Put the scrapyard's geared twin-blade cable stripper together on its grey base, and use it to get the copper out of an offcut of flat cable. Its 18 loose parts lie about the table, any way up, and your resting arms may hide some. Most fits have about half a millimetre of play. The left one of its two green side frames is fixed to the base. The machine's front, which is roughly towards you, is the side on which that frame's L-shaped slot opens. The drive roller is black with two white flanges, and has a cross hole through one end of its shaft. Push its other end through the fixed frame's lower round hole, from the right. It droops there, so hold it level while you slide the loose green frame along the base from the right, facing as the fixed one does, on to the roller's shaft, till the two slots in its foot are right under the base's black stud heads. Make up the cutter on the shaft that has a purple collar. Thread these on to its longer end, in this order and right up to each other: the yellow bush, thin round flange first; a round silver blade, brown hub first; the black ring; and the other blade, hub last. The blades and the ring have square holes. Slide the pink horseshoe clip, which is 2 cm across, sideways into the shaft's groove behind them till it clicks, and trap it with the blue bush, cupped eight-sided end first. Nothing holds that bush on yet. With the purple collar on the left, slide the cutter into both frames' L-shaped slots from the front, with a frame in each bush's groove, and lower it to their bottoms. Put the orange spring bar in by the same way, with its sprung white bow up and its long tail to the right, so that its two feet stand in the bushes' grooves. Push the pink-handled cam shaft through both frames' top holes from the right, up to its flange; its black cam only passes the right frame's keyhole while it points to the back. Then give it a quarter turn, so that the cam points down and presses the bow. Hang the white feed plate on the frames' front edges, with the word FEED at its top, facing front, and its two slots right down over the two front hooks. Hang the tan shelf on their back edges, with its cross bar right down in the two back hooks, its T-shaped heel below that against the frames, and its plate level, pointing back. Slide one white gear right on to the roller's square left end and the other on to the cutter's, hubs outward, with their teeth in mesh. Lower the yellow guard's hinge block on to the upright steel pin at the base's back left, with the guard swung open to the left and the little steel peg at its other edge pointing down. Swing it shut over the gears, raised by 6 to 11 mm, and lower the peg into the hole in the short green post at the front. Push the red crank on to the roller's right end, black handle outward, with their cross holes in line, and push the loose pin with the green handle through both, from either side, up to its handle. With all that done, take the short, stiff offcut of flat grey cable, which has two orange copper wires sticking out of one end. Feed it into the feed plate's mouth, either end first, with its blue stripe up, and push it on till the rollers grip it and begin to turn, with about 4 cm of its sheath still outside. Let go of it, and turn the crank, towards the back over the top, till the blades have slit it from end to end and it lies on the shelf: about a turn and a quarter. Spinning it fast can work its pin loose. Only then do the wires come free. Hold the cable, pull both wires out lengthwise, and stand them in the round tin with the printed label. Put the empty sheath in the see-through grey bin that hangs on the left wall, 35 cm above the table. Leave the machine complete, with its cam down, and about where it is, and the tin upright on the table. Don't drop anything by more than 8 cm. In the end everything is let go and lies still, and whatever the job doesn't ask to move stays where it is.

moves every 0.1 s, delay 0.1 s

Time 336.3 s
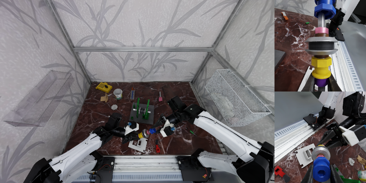C551 R528644292418548468445453569029 L509665289592539490499478402022

R504502501498504498490 L502495500
R502503500496507498490 L502495500
R501505500494510498490 L502496500
R501506501494511498490 L502496500
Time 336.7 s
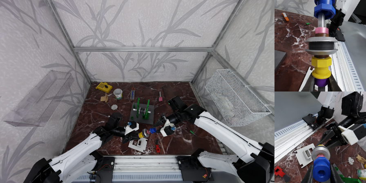C551 R528644292417547471448454572029 L509665289592539490499478402022

R501506500492510496490 L501496500
R501506500490509494490 L501496500
R501506500489508493490 L502496500
R502506499489508492490 L502496500
